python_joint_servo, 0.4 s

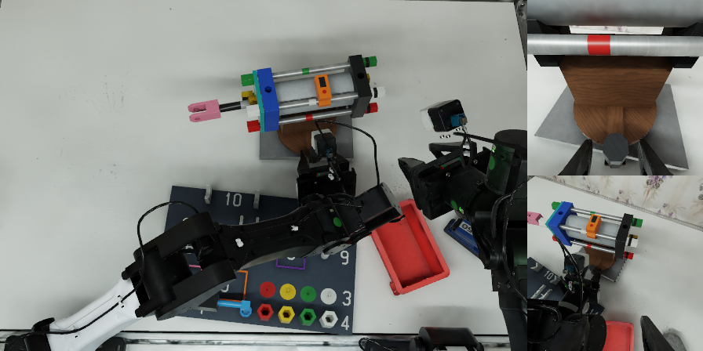R joints 1 55 62 -51 -19 -17, 269 -247 271, 69 34 -64, 44 -90 0, 44. L joints -65 143 106 -24 -63 -59, 360 -122 56, 91 17 -38, 19 -98 3, 39. Camera -23 -23 990, 34 0 -94, 1 -100 1
right.servo_j([0.015, 0.963, 1.087, -0.887, -0.333, -0.301])
right.gripper.move(0.044)
left.servo_j([-1.139, 2.502, 1.859, -0.417, -1.107, -1.030])
left.gripper.move(0.039)

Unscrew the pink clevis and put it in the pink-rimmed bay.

right.gripper.move(0.045)
left.servo_j([-1.140, 2.502, 1.859, -0.432, -1.114, -1.025])
left.gripper.move(0.040)
